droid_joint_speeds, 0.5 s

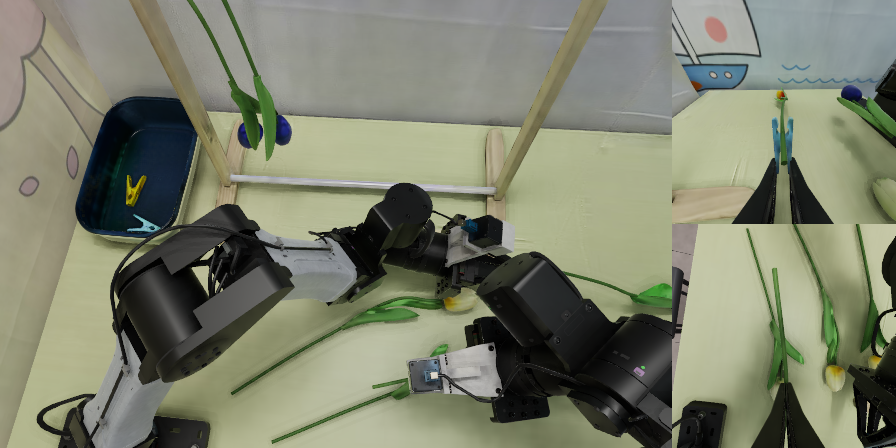R joints 47 65 46 -54 -16 -52, 124 -110 108, -1 40 -92, 98 18 7, 3. L joints -49 130 66 48 44 10, 263 -176 69, -8 -98 -20, -100 7 2, 14. Camera 60 -2 715, 36 9 -93, 10 -99 -6

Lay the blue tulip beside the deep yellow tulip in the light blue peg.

[-0.79, -0.08, 0.03, -0.27, -0.25, -0.60, 1.00, 0.00, 0.00, 0.00, 0.00, 0.00, 0.00, 0.92]
